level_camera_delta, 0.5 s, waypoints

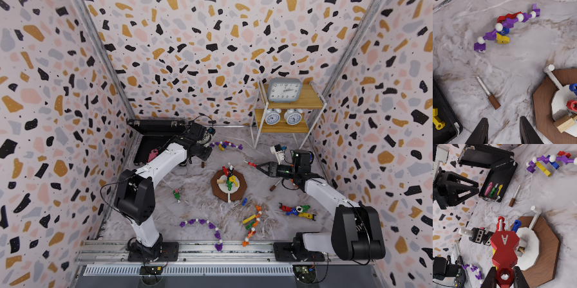R 216 709 447, -84 36 40, 52 75 42, 14. L -37 712 537, 30 81 50, 82 5 -57, 32. Camera 879, 2 77 64, 100 -2 0

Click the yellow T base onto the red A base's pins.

R486526484551477485486 L380560515471434503499
